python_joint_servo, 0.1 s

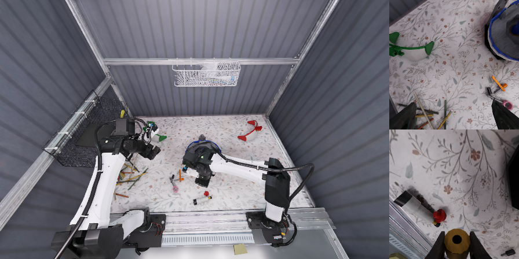R joints 61 111 90 -72 0 -5, 168 6 84, -2 -3 -100, 92 -39 -1, 29. L joints 2 71 76 -64 17 34, 298 269 240, 51 -25 -82, -56 -82 -10, 90. Camera -59 56 792, 64 -1 -77, -2 -100 -1
right.servo_j([1.064, 1.938, 1.571, -1.252, 0.001, -0.093])
right.gripper.move(0.029)
left.servo_j([0.038, 1.242, 1.322, -1.109, 0.289, 0.585])
left.gripper.move(0.090)

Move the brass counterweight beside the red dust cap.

right.servo_j([1.112, 2.032, 1.674, -1.220, 0.003, -0.209])
right.gripper.move(0.016)
left.servo_j([0.047, 1.230, 1.342, -1.132, 0.305, 0.593])
